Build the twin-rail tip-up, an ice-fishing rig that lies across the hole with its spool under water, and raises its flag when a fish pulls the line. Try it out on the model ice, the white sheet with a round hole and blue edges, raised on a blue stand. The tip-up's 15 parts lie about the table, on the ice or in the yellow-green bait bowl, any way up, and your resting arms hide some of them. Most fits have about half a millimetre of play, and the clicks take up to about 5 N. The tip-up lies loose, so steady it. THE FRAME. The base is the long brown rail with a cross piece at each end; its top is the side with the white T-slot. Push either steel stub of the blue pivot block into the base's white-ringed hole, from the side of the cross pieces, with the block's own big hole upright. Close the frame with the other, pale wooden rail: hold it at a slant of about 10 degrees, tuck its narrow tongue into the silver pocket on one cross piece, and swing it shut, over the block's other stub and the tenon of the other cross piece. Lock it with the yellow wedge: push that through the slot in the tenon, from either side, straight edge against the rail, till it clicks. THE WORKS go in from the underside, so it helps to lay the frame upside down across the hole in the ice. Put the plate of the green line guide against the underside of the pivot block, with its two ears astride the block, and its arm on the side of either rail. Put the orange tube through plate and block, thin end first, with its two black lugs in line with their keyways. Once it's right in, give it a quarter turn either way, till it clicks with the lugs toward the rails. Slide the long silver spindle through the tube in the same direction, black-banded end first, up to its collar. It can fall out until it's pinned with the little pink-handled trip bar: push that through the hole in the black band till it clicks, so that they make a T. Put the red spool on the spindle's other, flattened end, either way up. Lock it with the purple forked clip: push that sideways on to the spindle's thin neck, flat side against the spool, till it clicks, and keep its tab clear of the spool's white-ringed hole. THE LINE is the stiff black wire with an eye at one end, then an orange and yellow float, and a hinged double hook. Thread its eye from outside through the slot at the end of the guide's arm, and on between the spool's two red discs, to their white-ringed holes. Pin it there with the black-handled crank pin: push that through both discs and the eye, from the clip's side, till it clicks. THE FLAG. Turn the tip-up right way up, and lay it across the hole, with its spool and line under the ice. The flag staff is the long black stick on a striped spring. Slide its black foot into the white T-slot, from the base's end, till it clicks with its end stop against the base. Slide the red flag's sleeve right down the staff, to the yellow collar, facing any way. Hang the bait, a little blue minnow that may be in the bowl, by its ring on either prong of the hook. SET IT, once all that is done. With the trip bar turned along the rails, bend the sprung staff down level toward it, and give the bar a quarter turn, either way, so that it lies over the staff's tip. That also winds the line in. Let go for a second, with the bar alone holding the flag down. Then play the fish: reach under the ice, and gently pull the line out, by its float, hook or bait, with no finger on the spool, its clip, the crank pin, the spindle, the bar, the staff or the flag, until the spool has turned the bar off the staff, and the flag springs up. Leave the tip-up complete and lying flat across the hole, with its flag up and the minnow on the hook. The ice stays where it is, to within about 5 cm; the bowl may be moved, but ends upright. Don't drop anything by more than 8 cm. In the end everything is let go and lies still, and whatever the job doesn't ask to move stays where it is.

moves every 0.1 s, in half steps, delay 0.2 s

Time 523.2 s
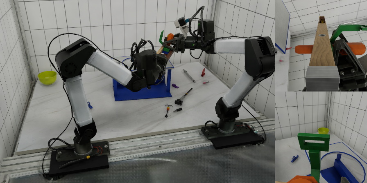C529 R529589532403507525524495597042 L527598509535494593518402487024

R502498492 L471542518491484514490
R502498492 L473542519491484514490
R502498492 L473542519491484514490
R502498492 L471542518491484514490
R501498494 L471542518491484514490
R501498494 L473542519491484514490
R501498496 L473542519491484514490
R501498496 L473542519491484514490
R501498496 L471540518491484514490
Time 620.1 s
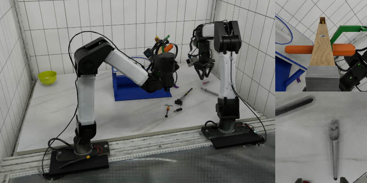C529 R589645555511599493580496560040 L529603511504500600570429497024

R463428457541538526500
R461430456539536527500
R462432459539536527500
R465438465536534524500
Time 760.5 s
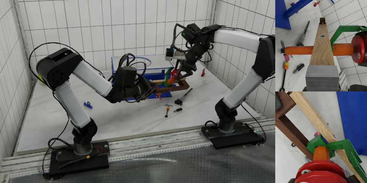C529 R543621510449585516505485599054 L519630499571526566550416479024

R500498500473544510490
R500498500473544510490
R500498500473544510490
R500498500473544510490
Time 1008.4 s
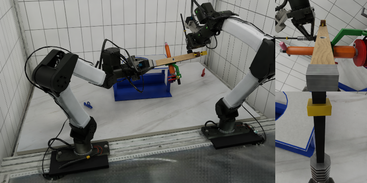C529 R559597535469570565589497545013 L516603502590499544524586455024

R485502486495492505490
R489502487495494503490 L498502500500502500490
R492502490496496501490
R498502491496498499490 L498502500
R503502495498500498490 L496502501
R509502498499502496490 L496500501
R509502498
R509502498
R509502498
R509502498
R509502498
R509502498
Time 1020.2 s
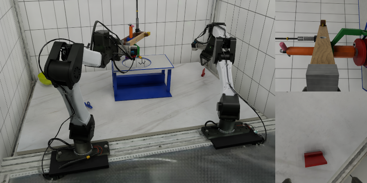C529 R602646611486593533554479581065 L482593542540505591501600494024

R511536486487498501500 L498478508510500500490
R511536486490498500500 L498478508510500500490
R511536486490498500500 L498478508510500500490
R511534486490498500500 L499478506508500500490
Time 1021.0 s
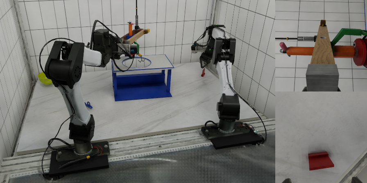C529 R602650610486595529554483582065 L482591543540501592501600498024

R511502496 L500500500
R511502496 L500500500
R511502496
R511502496
R511502496
R511502496
R511502496
R511502496 L506514501
R511502496 L511528505500500498490
R509502496 L510544502
R509502496 L508558500
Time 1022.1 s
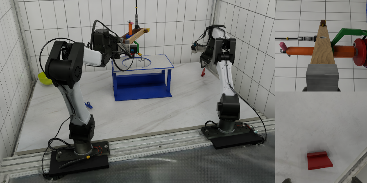C529 R602650610486595529554483582065 L482590544540500592502600499024

R509502496 L505570495
R507502495 L505572495494500499490
R507502495 L506568493
R507502495 L504564491
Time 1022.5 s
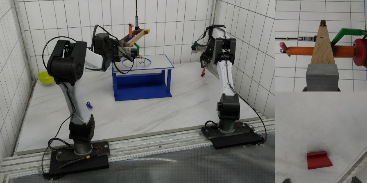C529 R602650610486595529554482583065 L482596544540499592502600500024

R507502495 L505558487
R507502495 L504556482
R507502495 L505556477
R507502495 L507556471
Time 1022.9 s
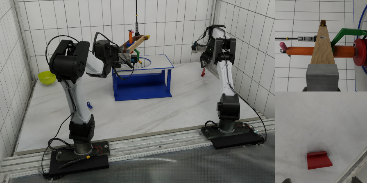C529 R602650610486595529554482583065 L482603544540499592502600500024

R507502495 L508556465
R507502495 L509556461
R507502495 L509554461
R507502495 L507548461
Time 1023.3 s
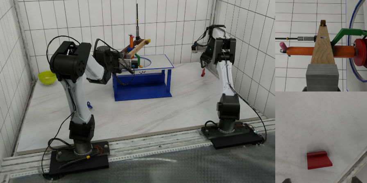C529 R602650610486595529554482583065 L483609540541499591502600500024

R507502495 L504542462
R507502495 L502540464
R507502495 L502536466
R507502495 L503534470
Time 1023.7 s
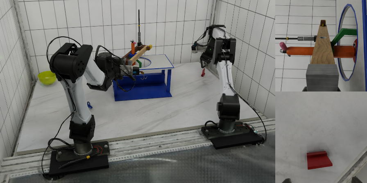C529 R602650610486595529554482583065 L485615536541500591502600499024

R507502495 L501528476
R507502495 L500530480
R507502495 L500534482
R507502495 L500538484492498500490
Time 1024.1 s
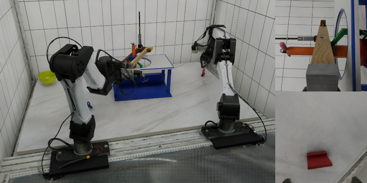C529 R602650610486595529554482583065 L486616533541498591502600501024

R507502495 L499546485492500500490
R507502495 L497548487492500500490
R507502495 L497546487491500502490
R507502495 L497542485489500502490
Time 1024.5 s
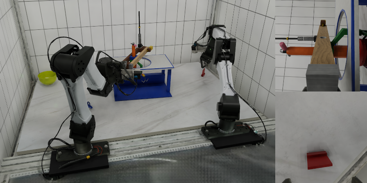C529 R603650610486595529554482583065 L486617533540497591503600502024

R505502495 L499532485491500502490
R505502497 L499530485492500500490
R503500497 L499530485492500500490
L499530485492500500490
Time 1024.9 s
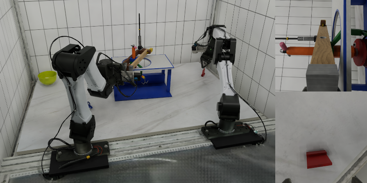C529 R603651610486595529553483583065 L486618533540498591502600501024

L499530485492500500490
L499532485492500500490
L498528489492500500490
L497518493494500501490
L499510496
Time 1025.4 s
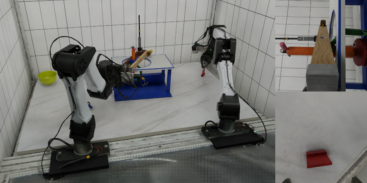C529 R603651610486595529553482583065 L485621531540500591502600500024

L499510496
L501510496
L501510496
L501510496
L499510496
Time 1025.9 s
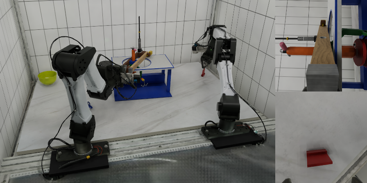C529 R603651609486595528553483583065 L485621531540500591502600500024

L499510496
L498510498
L500508498
L500508498
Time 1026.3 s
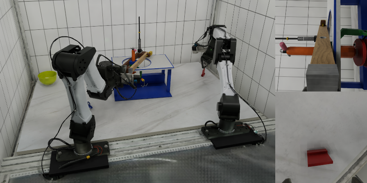C529 R603651609486595528553483583065 L485621531540500591502600499024

L500508498
L500508498
L500508498
L498508498
L500508498
L500508498
L500508498
L500508498
L500508498
L500510498
L500508498496500499514
L500508498496500499512
L500508498496500499510
L500522500491500502500
L500530500489500504500
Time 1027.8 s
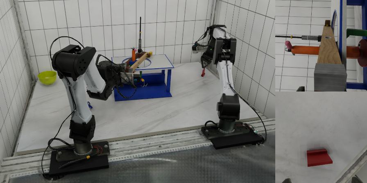C529 R603650609486595528553483583065 L485619531540497591503600502035

L500532500487498503500
L500532500487500505500
L500534500487500505500
L492534488487500505500
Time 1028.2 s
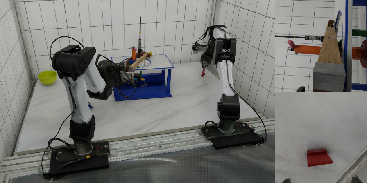C529 R603650609486595528553483583065 L486618531540495591504600504035

L488534479487500505500
L489534477487500505500
L491534477487500505500
L492538480485500505500
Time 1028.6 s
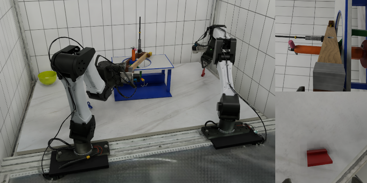C529 R603650609486595528553483583065 L485617529540494591505600505035

L490542479484500507500
L490542481482500506500
L494544488482500506500
L493542486484500507500
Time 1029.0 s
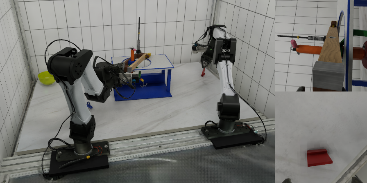C529 R603650609486595528553483583065 L484617526540493591505600505035

L493542484484500507500
L493540486484500507500
L494540490484500507500
L497540495484500507500
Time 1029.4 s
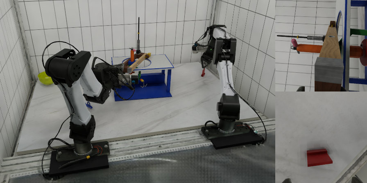C529 R603650609486595528553483583065 L483617524540494591505600505035

L497540497484500507500
L497540497484500507500
L497540497484500507500
L497540497484500507500
L497540497484500507500
L497540497485500505500
L496538499487500505500
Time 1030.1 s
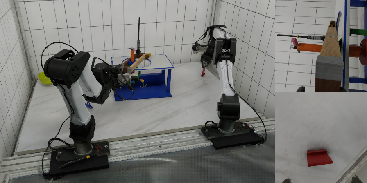C529 R603650609486595528553483583065 L483617524540494591504600504035

L498536502487500505500
L498536502487500505500
L498536502487500505500
L498536502487500505500
L498536502487500505500
L498536502487500505500
L498536502487500505500
L498534502487500505500
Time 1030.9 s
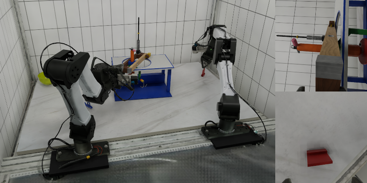C529 R603650609486595528553483583065 L483618523540495591504600504035

L500532500488500506500
L500530498489500504500
L502528498489500504500
L502526498491500504500
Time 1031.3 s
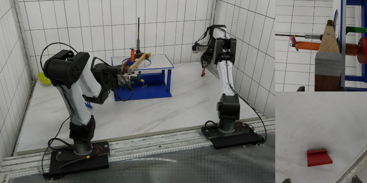C529 R603650609486595528553483583065 L482619524540496592504600503035

L502526500491500504500
L502524498491500504500
L502524498491500504500
L502524498491500504500
L501514496491500504500
L500504492491500504500
L500494490491500502500
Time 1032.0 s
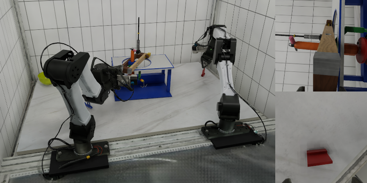C529 R603650609486595528553483583065 L482619523540497592503600501035

L502490490492500500500
L506486493491500496500
L505482497487498493500
L509482498484496490505
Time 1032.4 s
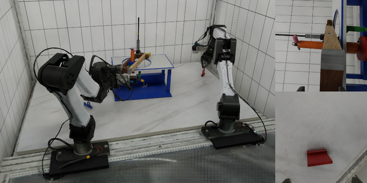C529 R603650609486595528553483583065 L481616521540498592504600501035

L509480496482496488505
L508482492481494485507
L506484491477492485500
L505480487474490480507
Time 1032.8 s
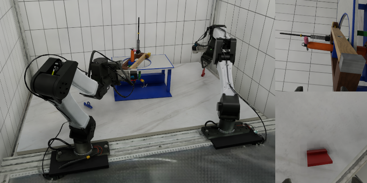C529 R603650609486595528553483583065 L483611519540499592510599497041

L504478484469488475505
L502482484464486469508
L499488485460484467506
L496496489456482466509
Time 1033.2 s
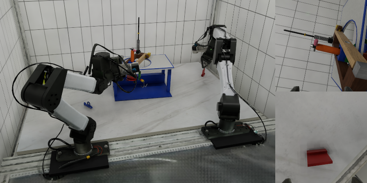C529 R603650609486595528553483583065 L484604515537502593523597489050

L496502491457482464506
L495504493457482464509
L495506493457482462506
L495506495459482462509
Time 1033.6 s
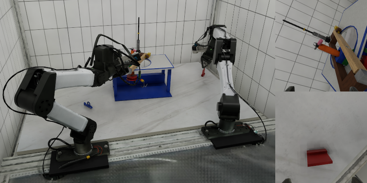C529 R603650609486595528553483583065 L485601514533510594539589476060

L495506495460482460506
L497510497460482460509
L500514500459484462507
L502518502461484463509
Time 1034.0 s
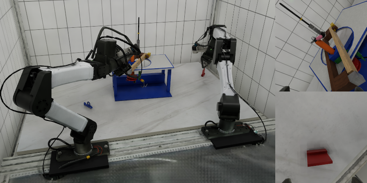C529 R603650609486595528553483583065 L484599513529521593560572465072

L502520502461484463506
L501520504462484461507
L503520507464484461505
L504522509464486459500
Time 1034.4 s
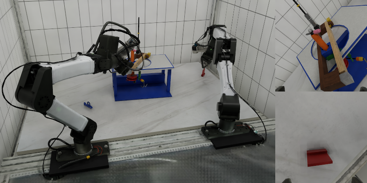C529 R603650609486595528553483583065 L485601513527532591575552459083

L502524511464486459500
L503530515464486461500
L506532520466488462500
L505538524471490467500
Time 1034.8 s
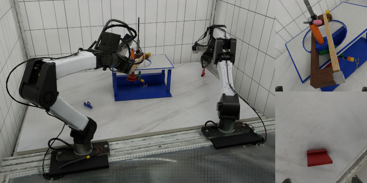C529 R603650609486595528553483583065 L484604515527540588587529460085

L505538524476494472500
L506532520482496480500
L509524516487498485500
L509520514490500488500
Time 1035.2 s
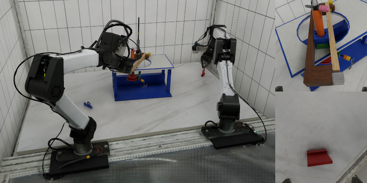C529 R603650609486595528553483583065 L483610518528548583592511463085

L507520516494500490500
L503520515494500492500
L503524515493500494500
L503526513493500494500
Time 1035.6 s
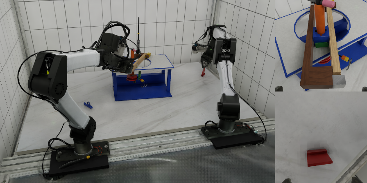C529 R603650609486595528553483583065 L483612520529549582593504464085

L503528513493500494500
L504524509495500497500
L505516507
L505510505
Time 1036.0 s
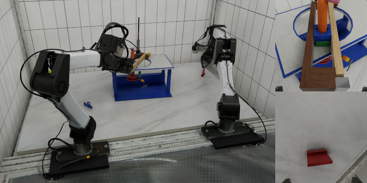C529 R603650609486595528553483583065 L483614521530550581594501465085

L505510505
L503512505
L503512505
L503512505
L503512505
L503512505
L503512505
L503512505
L503510503
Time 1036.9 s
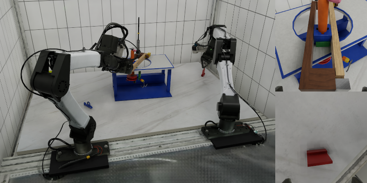C529 R603650609486595528553483583065 L483615522530550581594500465085

L502506502
hold
hold
hold
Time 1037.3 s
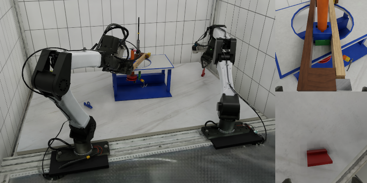C529 R603650609486595528553483583065 L484616522530550581594500465085

hold
L504504501499500504500
L508506502496498507500
L510510510496498507500
L509506514
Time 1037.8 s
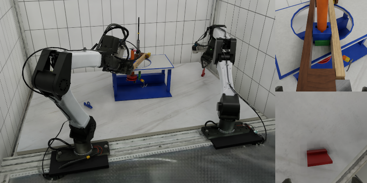C529 R603650609486595528553483583065 L484617522530551580594500465085

L506498518
L508486520506498501500
L508480520508498500500
L507478522508498500500
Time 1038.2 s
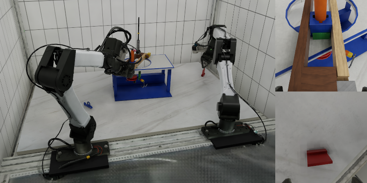C529 R603650609486595528553483583065 L485622524529556578594501465085

L507478522509498498500
L508476520509498498500
L507474514508500500500
L506472510508500500500
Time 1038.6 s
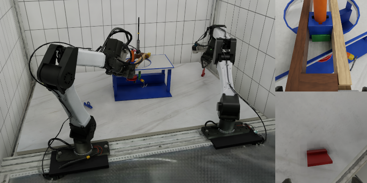C529 R603650609486595528553483583065 L485623525529555578594501465085

L504472509506500499500
L504474509506500499500
L505474507506500499500
L505476507506500499500
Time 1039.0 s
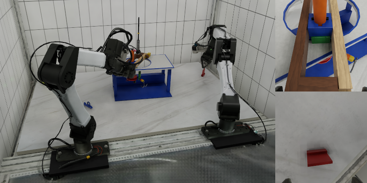C529 R603650609486595528553483583065 L486622526529555579594501465085

L505476507506500499500
L505476507
L505476507
L505478505
L505480505
L501488504
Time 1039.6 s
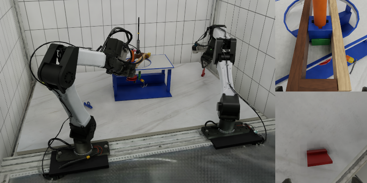C529 R603650609486595528553483583065 L486621526529554579594501465085

L500492502
L500492502
L500492502
L500492502
L500492502
L500492502
L500492502
L500492502
L500492502
L500494502
L500494502
L500494502
L500494500502500502460
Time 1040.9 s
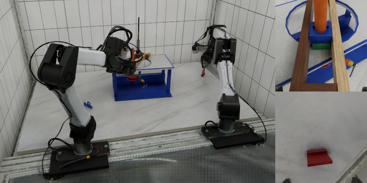C529 R603650609486595528553483583065 L486620527529553580594501465085

L500496500502500502460
L500496500502500502460
L500496500502500502460
L500496500502500502460
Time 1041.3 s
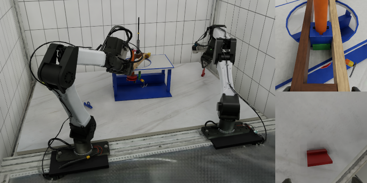C529 R603650609486595528553483583065 L486620527529553580594501466063

L500496500500500502460
hold
hold
hold
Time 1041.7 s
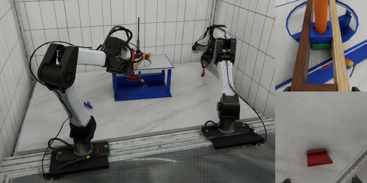C529 R603650609486595528553483583065 L486620527529553580594501466063

hold
hold
hold
hold
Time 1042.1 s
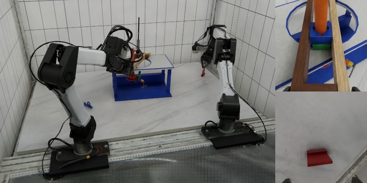C529 R603650609486595528553483583065 L486620527528553580594501466063

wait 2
L501498506503500497490
L504498511506500493490
L505494524506502493490
L509492533506504493490
L504490536506508493490
